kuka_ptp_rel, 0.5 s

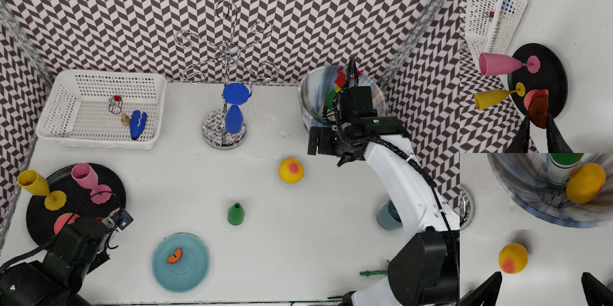R joints 4 95 82 -52 2 10, 396 -283 160, 42 -2 -91, -11 -99 -3, 93. L joints -32 34 37 -60 -30 29, 184 290 150, 66 18 -73, -55 -54 -63, 20. Camera -12 4 851, 49 -4 -87, -2 -100 3

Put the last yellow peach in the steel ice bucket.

R: PTP_REL {A1 5.98, A2 -11.07, A3 -19.12, A4 10.01, A5 -0.77, A6 -5.42}
R: GRIP(94.4)
L: PTP_REL {A1 40.35, A2 -7.74, A3 -7.28, A4 20.92, A5 28.72, A6 35.13}
L: GRIP(18.6)
